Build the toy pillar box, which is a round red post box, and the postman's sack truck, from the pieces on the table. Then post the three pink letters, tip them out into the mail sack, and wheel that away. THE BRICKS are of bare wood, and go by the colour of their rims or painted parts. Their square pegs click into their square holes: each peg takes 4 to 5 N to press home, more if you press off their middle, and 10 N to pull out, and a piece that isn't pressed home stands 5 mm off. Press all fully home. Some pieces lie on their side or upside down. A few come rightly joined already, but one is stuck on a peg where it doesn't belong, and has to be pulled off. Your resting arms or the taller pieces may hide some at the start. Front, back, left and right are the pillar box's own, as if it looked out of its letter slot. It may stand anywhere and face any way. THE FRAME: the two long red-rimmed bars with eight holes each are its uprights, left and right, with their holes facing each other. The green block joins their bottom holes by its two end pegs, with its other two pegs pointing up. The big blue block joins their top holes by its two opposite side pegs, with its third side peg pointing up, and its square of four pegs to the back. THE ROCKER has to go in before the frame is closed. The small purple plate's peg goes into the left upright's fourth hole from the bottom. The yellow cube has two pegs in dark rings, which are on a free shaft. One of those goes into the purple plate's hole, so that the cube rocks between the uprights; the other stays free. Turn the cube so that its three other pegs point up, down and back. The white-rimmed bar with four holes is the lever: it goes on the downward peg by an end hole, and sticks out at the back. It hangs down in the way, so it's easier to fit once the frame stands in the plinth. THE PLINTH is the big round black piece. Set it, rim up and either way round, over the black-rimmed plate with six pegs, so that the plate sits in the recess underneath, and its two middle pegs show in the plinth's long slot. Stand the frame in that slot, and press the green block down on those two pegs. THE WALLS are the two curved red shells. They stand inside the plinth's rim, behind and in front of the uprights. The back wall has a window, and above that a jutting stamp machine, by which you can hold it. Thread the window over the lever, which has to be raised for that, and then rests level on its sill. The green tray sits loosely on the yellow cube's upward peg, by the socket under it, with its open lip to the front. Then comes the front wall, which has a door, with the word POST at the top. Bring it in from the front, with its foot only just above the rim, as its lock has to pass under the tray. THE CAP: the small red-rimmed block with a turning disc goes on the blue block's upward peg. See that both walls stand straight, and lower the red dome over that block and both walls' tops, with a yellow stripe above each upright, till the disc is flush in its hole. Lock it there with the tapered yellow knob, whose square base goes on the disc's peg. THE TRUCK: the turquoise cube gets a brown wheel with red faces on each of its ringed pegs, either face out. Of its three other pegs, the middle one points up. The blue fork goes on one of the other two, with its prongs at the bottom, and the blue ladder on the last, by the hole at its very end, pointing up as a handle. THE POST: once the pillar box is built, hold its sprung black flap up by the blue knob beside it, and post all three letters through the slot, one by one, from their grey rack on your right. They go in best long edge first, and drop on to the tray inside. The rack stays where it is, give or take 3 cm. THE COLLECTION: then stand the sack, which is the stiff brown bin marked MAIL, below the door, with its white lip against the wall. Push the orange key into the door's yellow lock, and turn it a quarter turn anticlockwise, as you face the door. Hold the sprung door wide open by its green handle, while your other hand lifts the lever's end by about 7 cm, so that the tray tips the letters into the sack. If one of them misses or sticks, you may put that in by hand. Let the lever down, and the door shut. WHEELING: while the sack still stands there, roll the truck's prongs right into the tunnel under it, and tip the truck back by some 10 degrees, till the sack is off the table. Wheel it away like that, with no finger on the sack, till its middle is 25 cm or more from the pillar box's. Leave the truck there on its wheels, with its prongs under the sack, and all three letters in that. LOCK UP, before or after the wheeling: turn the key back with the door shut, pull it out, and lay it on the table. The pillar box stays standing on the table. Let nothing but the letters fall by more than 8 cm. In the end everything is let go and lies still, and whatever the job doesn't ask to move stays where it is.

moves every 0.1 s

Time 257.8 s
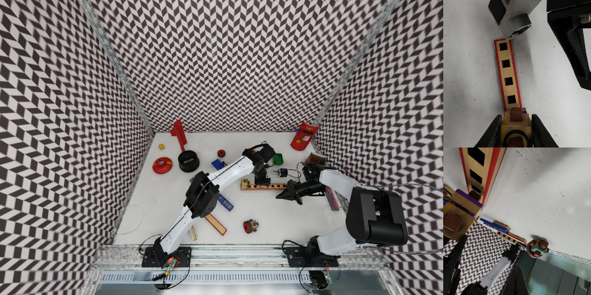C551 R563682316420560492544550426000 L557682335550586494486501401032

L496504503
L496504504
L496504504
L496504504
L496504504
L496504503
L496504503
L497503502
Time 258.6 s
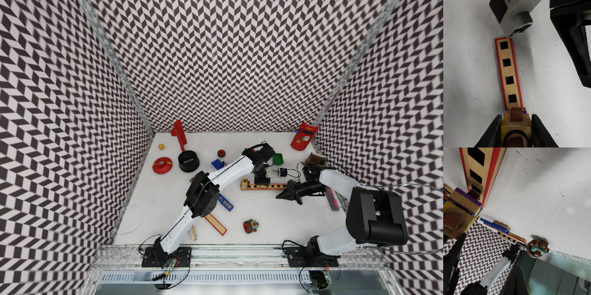C551 R563682316420560492544550426000 L557682335550587493486500401032

L497503502
L497503502
L497503502
L497503502
L497503502
L497503502
L497503502
L498503502
L498502501
hold
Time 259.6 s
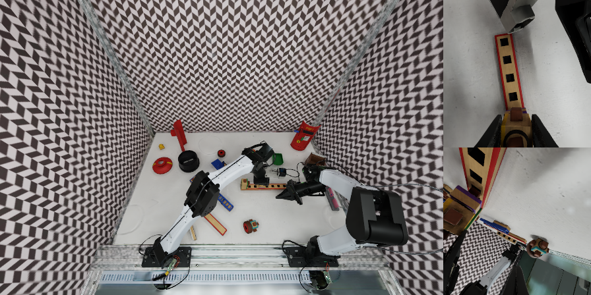C551 R563682316420560492544550426000 L556683336549587493486500401032

hold
hold
L500500500
hold
L499500501
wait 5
L500501500
L500502500
L500503500
L500504500
L500505501
L500505501500501501490
L500505501
L500504500
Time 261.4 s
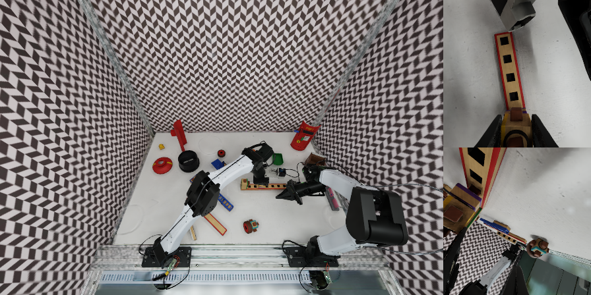C551 R563682316420560492544550426000 L556684336549587492485500401032

L500503500
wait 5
L499502500
L499502500
L499502500
L499502500
L499502500
L499502500
L499502500
L499502500
L499502500
L499502500
